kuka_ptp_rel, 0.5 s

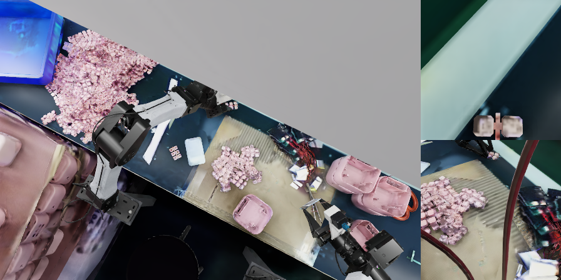R joints -26 75 44 -46 -65 -76, 270 -269 156, 48 78 -40, 85 -53 -1, 53. L joints -16 125 79 -8 23 28, 481 102 11, 41 -53 -74, -79 -61 0, 37. Camera 149 2 1014, 18 9 -98, 46 -89 0

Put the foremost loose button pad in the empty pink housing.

R: GRIP(49.9)
L: PTP_REL {A1 0.01, A2 -0.29, A3 -0.74, A4 0.82, A5 0.10, A6 -0.19}
L: GRIP(20.1)
